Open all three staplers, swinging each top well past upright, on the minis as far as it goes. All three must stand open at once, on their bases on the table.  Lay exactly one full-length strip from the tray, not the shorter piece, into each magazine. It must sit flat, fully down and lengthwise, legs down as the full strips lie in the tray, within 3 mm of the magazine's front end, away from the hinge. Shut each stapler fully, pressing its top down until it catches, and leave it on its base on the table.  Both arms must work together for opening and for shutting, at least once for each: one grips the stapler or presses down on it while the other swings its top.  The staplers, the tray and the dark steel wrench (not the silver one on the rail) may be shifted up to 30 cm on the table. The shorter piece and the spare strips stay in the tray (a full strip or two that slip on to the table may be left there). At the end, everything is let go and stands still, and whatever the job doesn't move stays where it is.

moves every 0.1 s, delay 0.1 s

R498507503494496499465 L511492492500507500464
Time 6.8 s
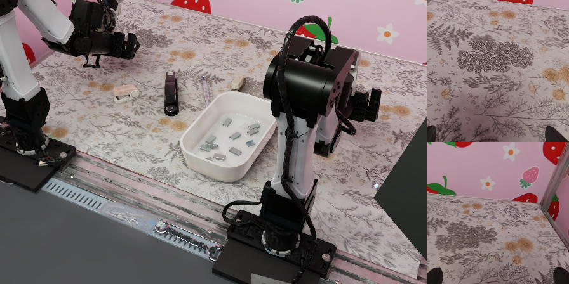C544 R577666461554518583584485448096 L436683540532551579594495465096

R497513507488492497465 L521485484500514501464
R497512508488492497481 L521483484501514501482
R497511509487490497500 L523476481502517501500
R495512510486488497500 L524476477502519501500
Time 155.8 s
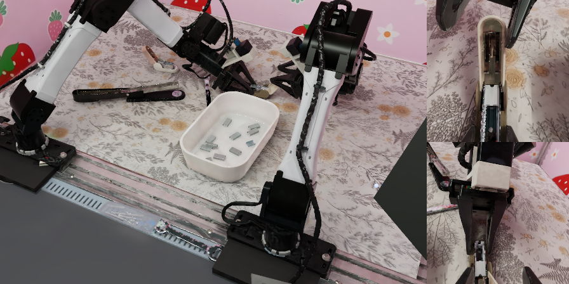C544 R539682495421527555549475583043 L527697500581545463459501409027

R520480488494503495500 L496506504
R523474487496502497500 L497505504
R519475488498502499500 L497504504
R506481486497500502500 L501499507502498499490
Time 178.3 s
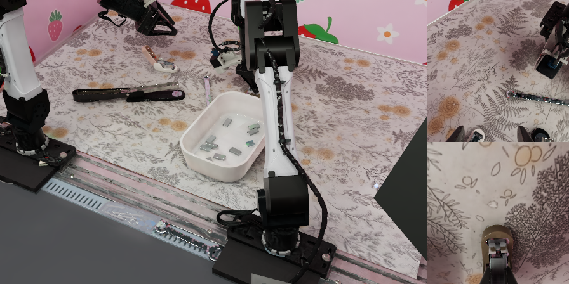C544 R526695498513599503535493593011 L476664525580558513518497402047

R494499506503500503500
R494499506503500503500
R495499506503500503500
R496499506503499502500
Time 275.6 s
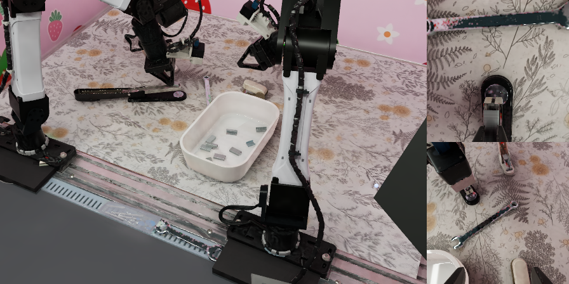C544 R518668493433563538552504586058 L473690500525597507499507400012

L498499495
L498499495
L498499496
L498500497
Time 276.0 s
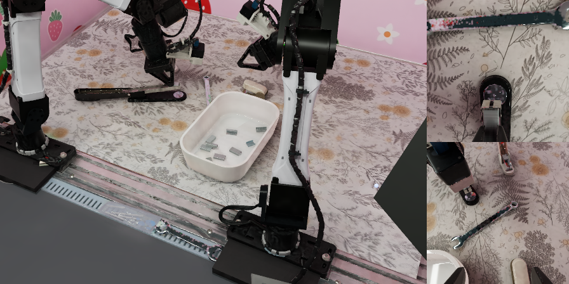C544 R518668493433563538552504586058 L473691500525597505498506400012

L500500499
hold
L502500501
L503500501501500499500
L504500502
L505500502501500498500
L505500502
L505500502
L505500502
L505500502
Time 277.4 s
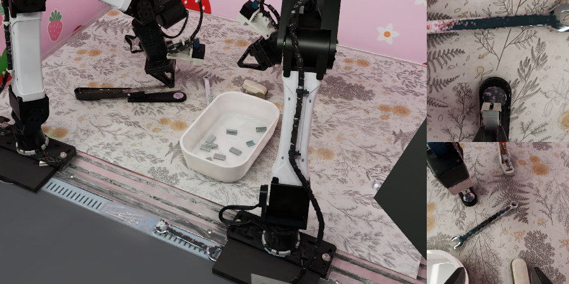C544 R518668493433563538552504586058 L474691499526597504498505400012

L501499502
L502499502
L501499502
L501499502
L501499502
hold
L501500501500500499514
L501499501500500499507
L500498500
L499496498
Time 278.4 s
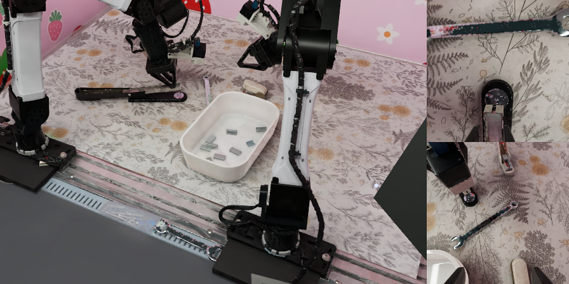C544 R518668493433563538552504586058 L475691499527596505498506400020

L498497497499500501481
L498498495499500501481
L498502496499500501495
L498507497
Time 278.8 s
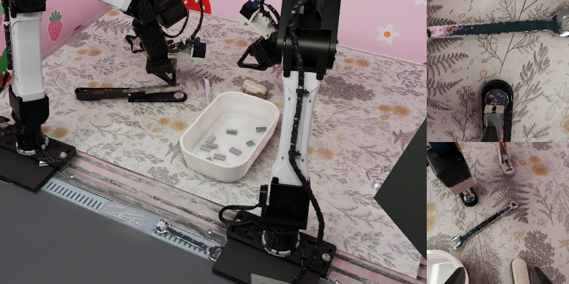C544 R518668493433563538552504586058 L475691499527596505498506400000

L498509497
L497510497
L497508497
L497505497
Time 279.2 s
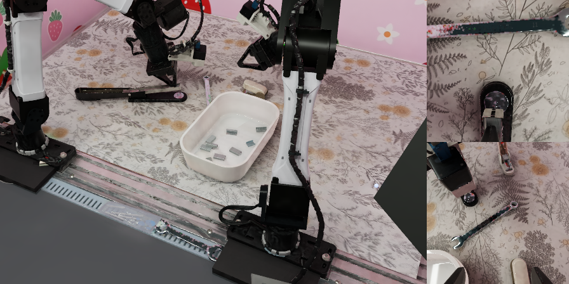C544 R518668493433563538552504586058 L475692499527596505499506400000

L498504497
L499504496
L500504496
L501504496
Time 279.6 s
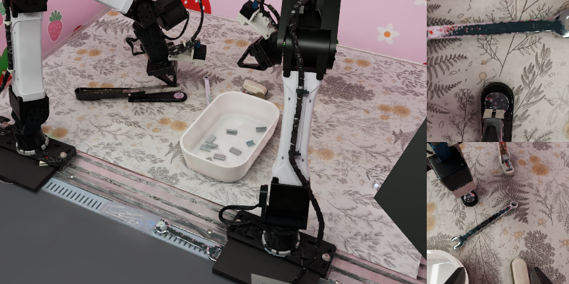C544 R518668493433563538552504586058 L475692499528596505499506400000

L502504497
L503503497
L503502497
L502500498
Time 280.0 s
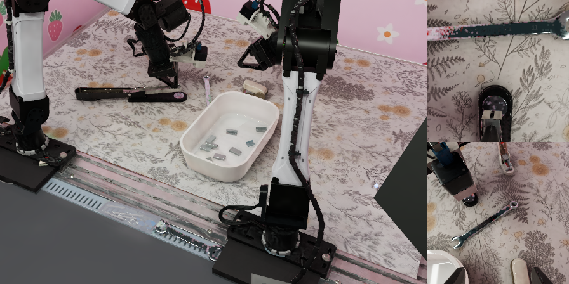C544 R518668493433563538552504586058 L476693499527596505499505400000

L502497499
L502495499
L502493499
L501491499
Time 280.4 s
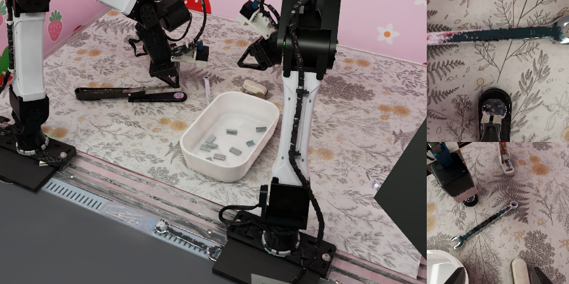C544 R518668493433563538552504586058 L477693499528596505499506400000

L500489498
L500486498
L499488498
L498491498
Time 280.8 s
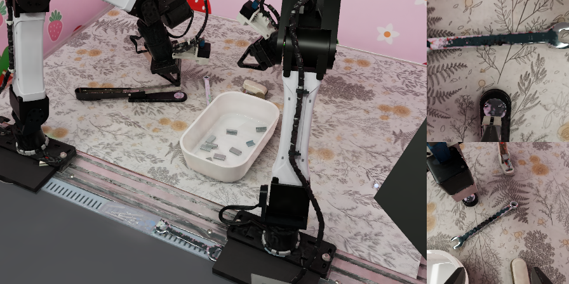C544 R518668493433563538552504586058 L478690499527596505498505400000

L497493498
L497493499
L498493499
L499494500
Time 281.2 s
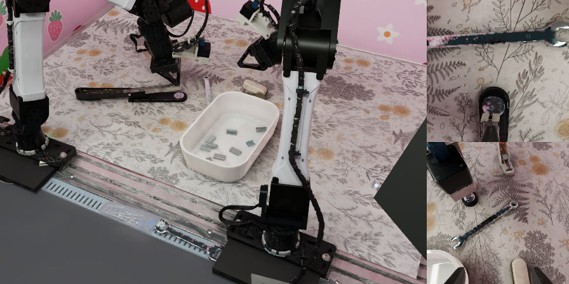C544 R518668493433563538552504586058 L477690498526596504498504400000

L499495500
L500495501
L500495501
L501496501
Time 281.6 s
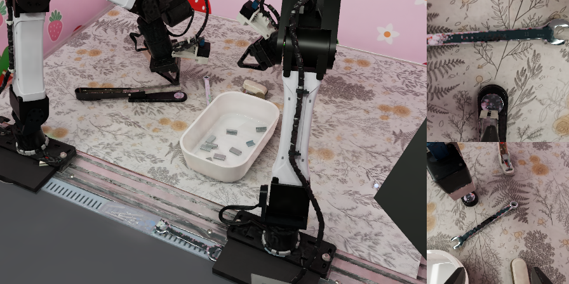C544 R518668493433563538552504586058 L477689498525597503498504400000

L501497501
L501498501
hold
hold
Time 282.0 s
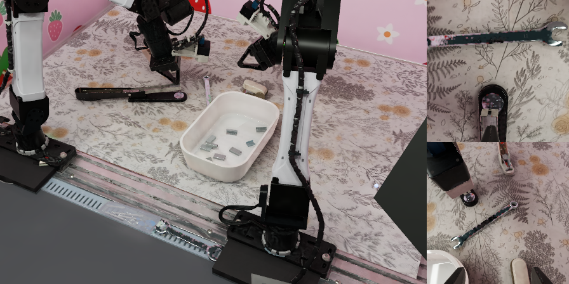C544 R518668493433563538552504586058 L477688498526596504498504400000

R491510508504494501500 L501493501502500498500
R483518516508489502500 L502485502503500496500
R483517515507489502500 L502486502503500496500
R472516512507487504500 L491490501499501496500
R465509512507486506500 L479495500496501496500
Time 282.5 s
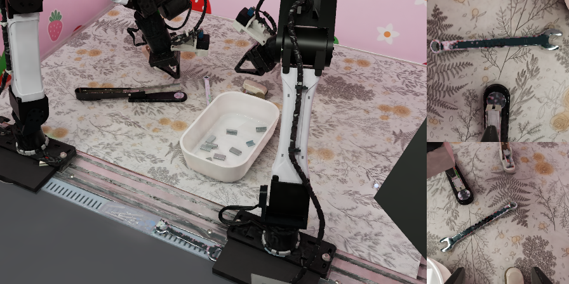C544 R515676497431563534546502589058 L478683499530595507499507400000

R461506514508485507500 L471499498494502496500
R456506510504486507500 L461506494491504496500
R455504504500487506500 L459512490488506496500
R453501501497488506500 L456516487486507495500
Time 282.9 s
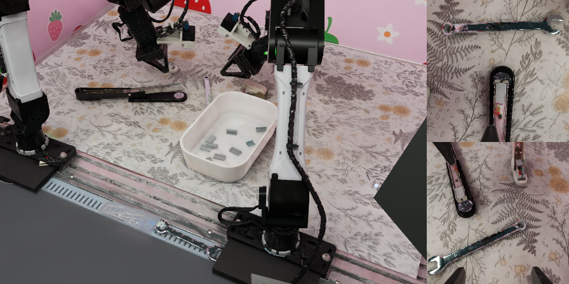C544 R506679502426560529535499594058 L469681501534594504501504400000

R464498498497491506500 L469514487488507496500
R466504492496491506500 L470511489491508493500
R466509487494490507500 L468509492493509491500
R462512488495488507500 L459509494494508489500
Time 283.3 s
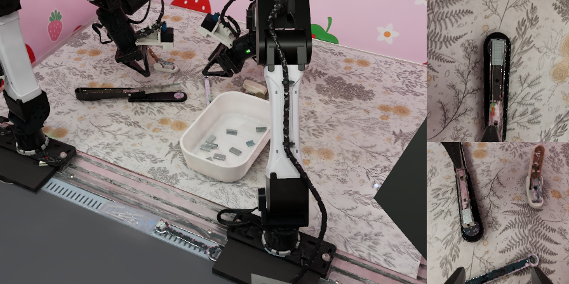C544 R494680503422559522526499596058 L457684500538592495499495400000

R468509488495489507500 L470507494495507491500
R473509486498488508500 L472506493498508490500
R480509486500488509500 L471506493500509488500
R482512486502487510500 L462506495501507486500
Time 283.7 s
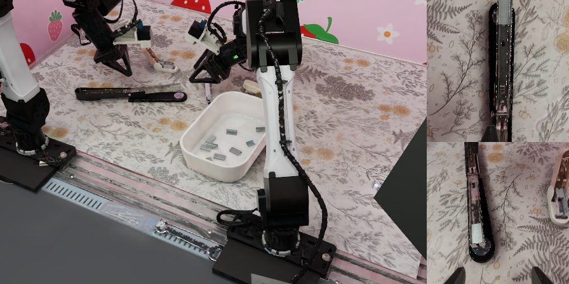C544 R486685502419557513517502599058 L445685503545589494498495400000

R486509487501490508500 L472505495501507488500
R487507487501491508500 L475506490502508486540
R486503488501491508500 L477506487503508484540
R486503488500492508500 L474507486503507484535
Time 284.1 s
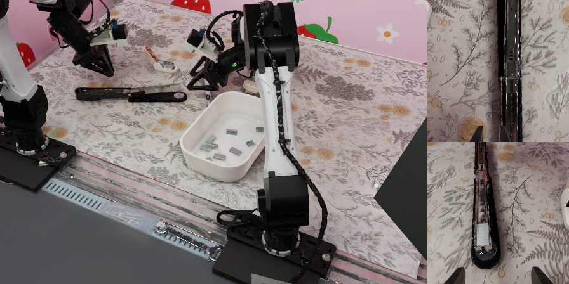C544 R484689500416553508509499600058 L433686505553585498497499400027

R488505488499493507500 L480505487503507485511
R491502489499494506500 L489506485501507483505
R492498491498496506500 L494508482498506482500
R493497491498497505500 L497510481494505482500
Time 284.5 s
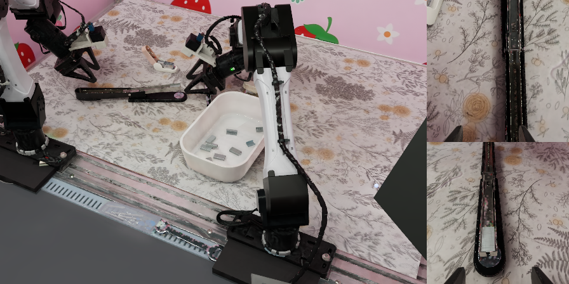C544 R482691499414551506505497600058 L424686506561579503496506400050

R494497492497497505500 L500509481494505483500
R494497492497497505500 L503506482494504484500
R494498492497497505500 L503504483495502483500
R495498493497498504500 L503504482494501481500
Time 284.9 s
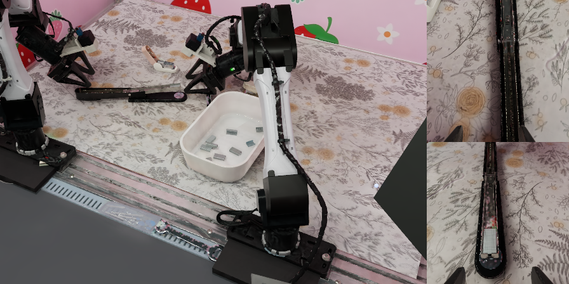C544 R482690499413550505504497600058 L421689505569573500495505400050

R496499495498498503500 L502505482493499480500
R498500497 L504503482493500482500
R499501498 L507500484494500485500
L510497485495501488500
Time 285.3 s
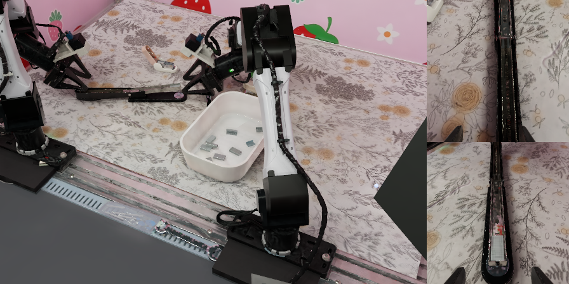C544 R480690497412547502502499600058 L418691504576565500496504400050

L510497486494500490500
L509498486493499491500
L508499486493499491500
L507499488494499493500
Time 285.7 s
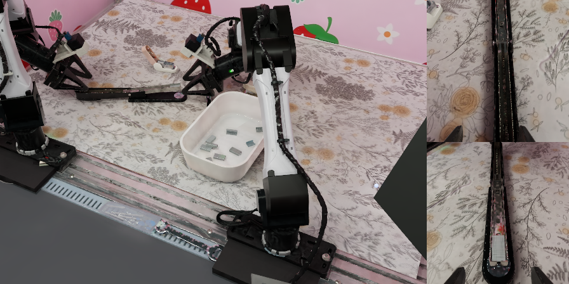C544 R480690497412547502502500600058 L419690503578562499495504400050

L505499492496499495500
L503498497498500497500
hold
hold
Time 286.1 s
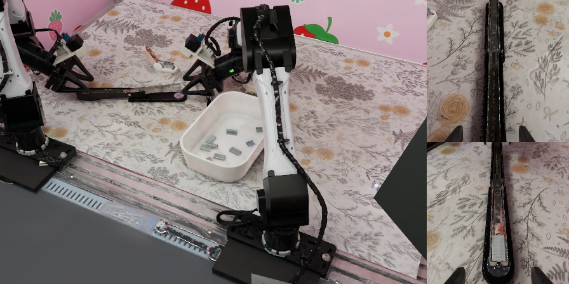C544 R480690497412547502502500600058 L421690500582557496496500400050

hold
L499500501
L499500501
L499500501
L499500502
L499500501
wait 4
R496506501 L501508501
R492512501 L503514500
R490515501 L504517500500499501500
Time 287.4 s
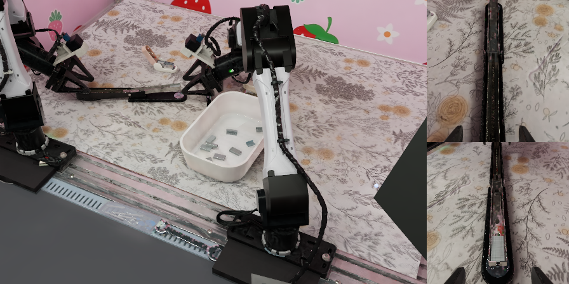C544 R480690498412547502502498600058 L421690500582557496495500400050

R490519499 L505518499
R493521498496501499500 L505517499
R495520498496501498500 L505515500
R496518499496501498500 L505514499
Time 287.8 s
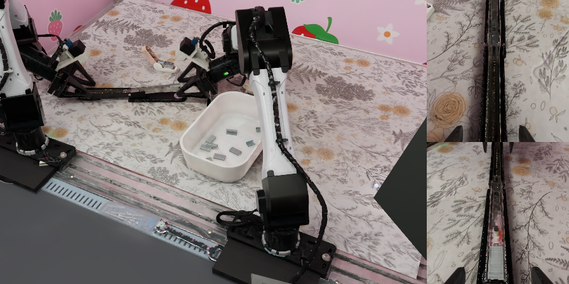C544 R476693498411546502500497600058 L421694500582558497496500400050

R497515499497501498500 L504510499
R497515499497502498500 L504510498
R497514500498502498500 L505511498
R497516499497502498500 L506512497
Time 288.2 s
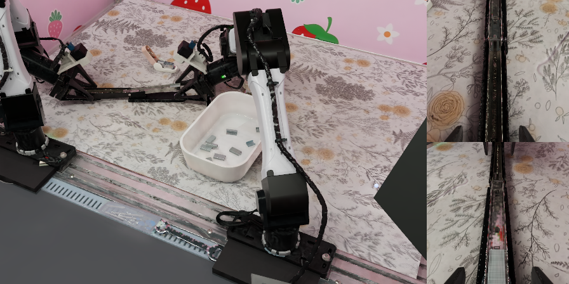C544 R475695498411546501500497600058 L422697500581558498497501400050

R498514499497501498500 L505509497
R500514499497501498500 L504506499
R501512499497501498500 L503504499
R502510499498502498500 L503503498
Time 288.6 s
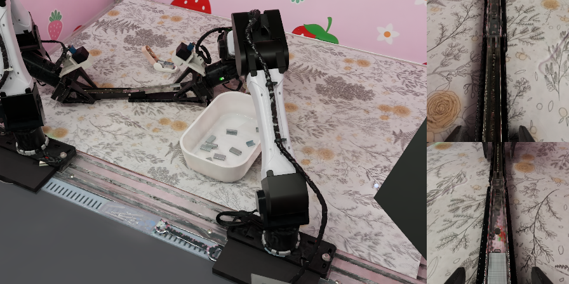C544 R474696498411546501500498600058 L422699500581558498496501400050

R502508500498502498500 L503503497
R502508499498502498500 L503503497
R501507500498501498500 L503503498
R501506499 L503501499
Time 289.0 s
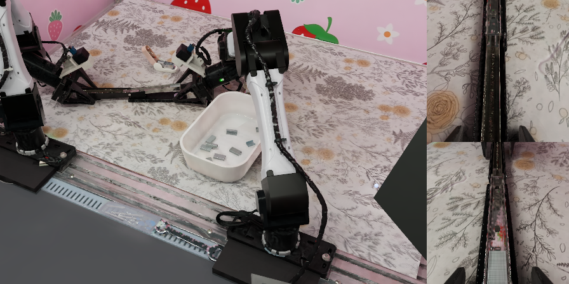C544 R474697498411546501501498600058 L422699500581558497497500400050

R501505499
R501503499
hold
hold
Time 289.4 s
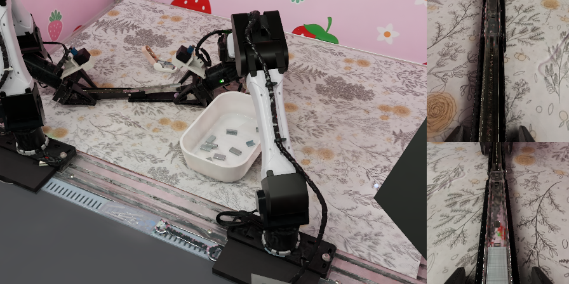C544 R474698498412547502501499600058 L423700500581558497497499400050

R502500499
R504500500
R504500500500500500460
R504499501501500500460
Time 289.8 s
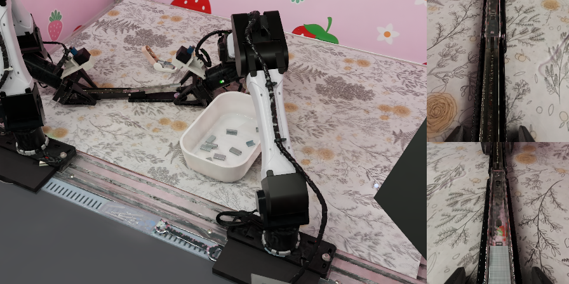C544 R474699497412548501501501600048 L423699500582558497497499400050

R502498501502500500462
R502498501502499500463
R502498501502499500463
R502498502502500500463
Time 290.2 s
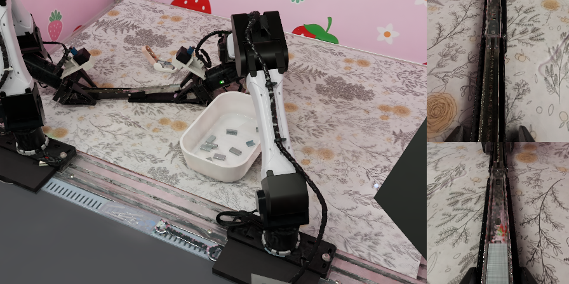C544 R474699497412548501501501600038 L423699500582558497497499400050

R501499501
R502501501
R501501501 L500500500500500500474
L499500500500500500474
L499500500500500500487
hold
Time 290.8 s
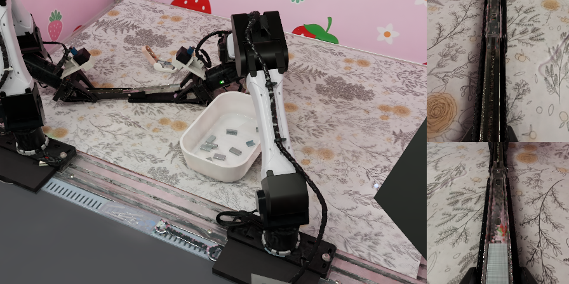C544 R474699497412548501501500600038 L423699500582558497497500400026

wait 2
L499492500
L498484500
L500473500
L502465500
